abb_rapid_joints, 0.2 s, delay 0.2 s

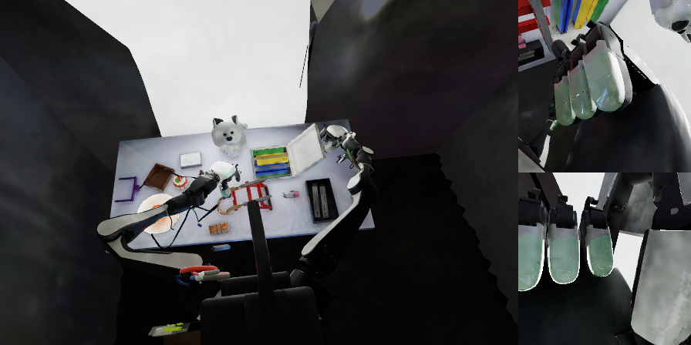R joints -64 -71 123 -24 48 33, 571 -330 115, 0 92 -40, -100 -1 -2, 20, tips 30 89 68, 35 45 74, 15 70 -3, 30 67 -19, 44 66 -31. L joints 15 -49 35 -102 -21 147, 366 69 164, -15 -34 -93, 92 -39 0, 69, tips 4 -123 87, 4 -29 91, 16 -80 19, 36 -79 13, 54 -79 7. Camera -182 -5 1281, 48 -3 -88, -9 -100 -1
T_ROB_R: MoveAbsJ [-63.8,-71.0,123.1,-23.8,47.8,33.1], vmax, fine, tool0;
T_ROB_R: g_MoveTo 20.4;
T_ROB_R: Set_thumb [29.9,89.3,67.8];
T_ROB_R: Set_index [35.0,44.9,74.3];
T_ROB_R: Set_middle [14.7,69.7,-3.3];
T_ROB_R: Set_ring [29.8,66.9,-18.7];
T_ROB_R: Set_little [44.0,66.2,-31.4];
T_ROB_L: MoveAbsJ [14.8,-49.2,35.1,-102.2,-21.3,146.5], vmax, fine, tool0;
T_ROB_L: g_MoveTo 69.3;
T_ROB_L: Set_thumb [4.1,-122.7,86.8];
T_ROB_L: Set_index [3.8,-29.1,91.4];
T_ROB_L: Set_middle [16.0,-79.5,19.4];
T_ROB_L: Set_ring [36.0,-78.9,13.2];
T_ROB_L: Set_little [54.0,-79.5,7.3];

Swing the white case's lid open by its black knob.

T_ROB_R: MoveAbsJ [-66.7,-73.7,125.6,-20.3,47.6,32.8], vmax, fine, tool0;
T_ROB_R: g_MoveTo 0.0;
T_ROB_R: Set_thumb [29.8,89.3,67.8];
T_ROB_R: Set_index [35.0,45.0,74.3];
T_ROB_L: g_MoveTo 74.7;
T_ROB_L: Set_thumb [4.2,-122.0,86.9];
T_ROB_L: Set_index [3.9,-29.6,91.3];
